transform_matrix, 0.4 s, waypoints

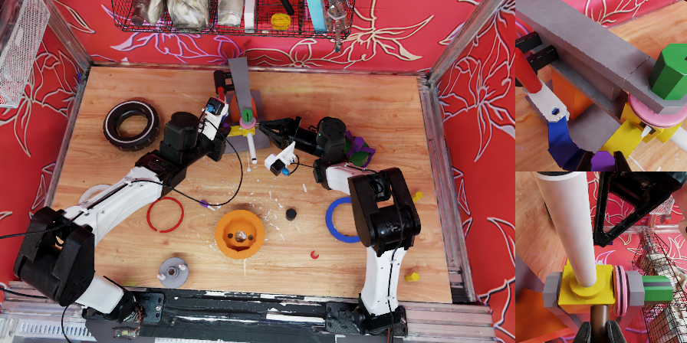R 456 -28 147, 32 95 0, 2 -1 100, 14. L 441 73 152, 73 -46 -51, -53 -85 0, 14. Camera 24 -38 890, 38 2 -93, 5 -100 -1
right matrix: -0.947 0.017 0.321 0.456 0.321 -0.005 0.947 -0.028 0.018 1.000 -0.001 0.147; gripper: 0.014
left matrix: 0.433 -0.532 0.728 0.441 -0.272 -0.847 -0.457 0.073 0.860 0.000 -0.511 0.152; gripper: 0.014

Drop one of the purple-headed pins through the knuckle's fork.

right matrix: -0.947 0.016 0.320 0.456 0.320 -0.005 0.947 -0.028 0.017 1.000 0.000 0.147; gripper: 0.011
left matrix: 0.432 -0.532 0.728 0.441 -0.273 -0.847 -0.456 0.073 0.860 -0.001 -0.511 0.146; gripper: 0.011
